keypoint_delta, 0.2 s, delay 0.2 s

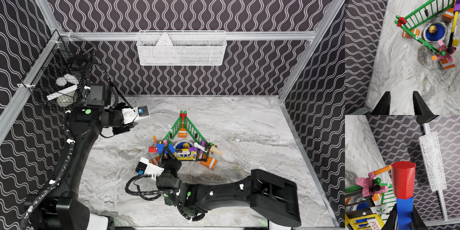R -31 687 385, -16 6 98, 32 -94 11, 16. L -150 614 479, 44 73 52, 20 49 -85, 33. Camera 891, -1 78 63, 100 1 0

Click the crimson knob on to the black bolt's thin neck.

R526570483547474508523500501 L557523554506511443552507450
